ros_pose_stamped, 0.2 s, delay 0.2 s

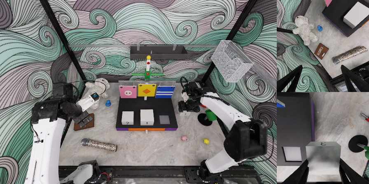R 348 -252 129, 22 -1 -98, 3 -100 1, 68. L 249 338 281, 49 5 -87, -65 -65 -40, 97. Camera -55 59 792, 65 0 -76, 0 -100 0
right_pose: {position: {x: 0.3481, y: -0.2522, z: 0.1295}, orientation: {x: 0.994, y: 0.014, z: 0.108, w: 0.005}}
right_gripper: {position: 0.0678}
left_pose: {position: {x: 0.2493, y: 0.3376, z: 0.2809}, orientation: {x: -0.881, y: 0.399, z: -0.222, w: 0.127}}
left_gripper: {position: 0.0966}

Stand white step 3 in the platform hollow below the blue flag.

right_pose: {position: {x: 0.3124, y: -0.1965, z: 0.1344}, orientation: {x: 0.994, y: -0.001, z: 0.104, w: 0.019}}
right_gripper: {position: 0.0604}
left_pose: {position: {x: 0.2495, y: 0.3376, z: 0.2809}, orientation: {x: -0.880, y: 0.399, z: -0.222, w: 0.127}}
left_gripper: {position: 0.0970}
